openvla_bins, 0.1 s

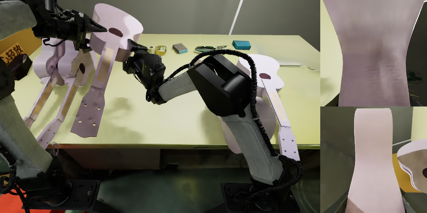R -130 -232 609, -53 -79 30, -46 57 68, 65. L -220 -259 570, 79 -8 61, 48 -54 -69, 65. Camera 549, 0 -64 -77

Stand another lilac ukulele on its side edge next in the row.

128 128 128 128 128 128 84 128 128 128 128 128 128 64
